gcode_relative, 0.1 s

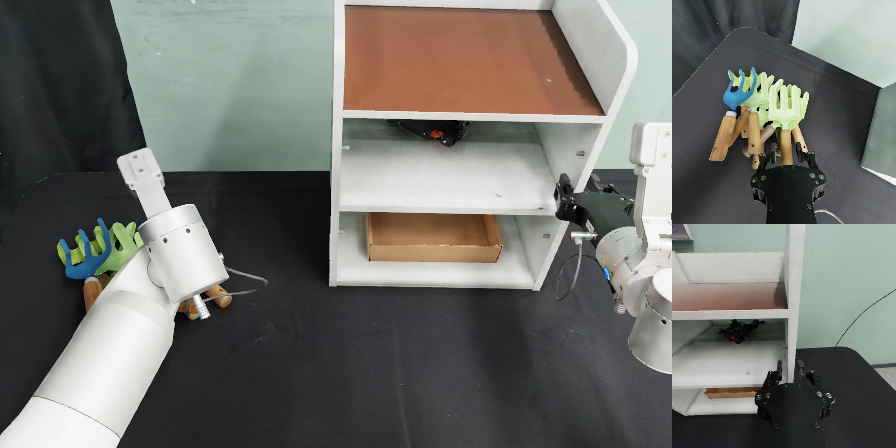R 544 -148 216, 97 -5 -22, -5 -100 1, 29. L 512 367 72, 54 20 -82, 47 -88 9, 38. Camera 0 197 719, 69 -5 -72, -4 -100 3

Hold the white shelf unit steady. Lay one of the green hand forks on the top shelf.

T1 G91 G1 X2.1 Y-0.1 Z-0.6 A0.0 B0.0 C0.0 S28.0
T2 G91 G1 X1.0 Y0.4 Z-2.5 A0.0 B0.0 C0.0 S37.6
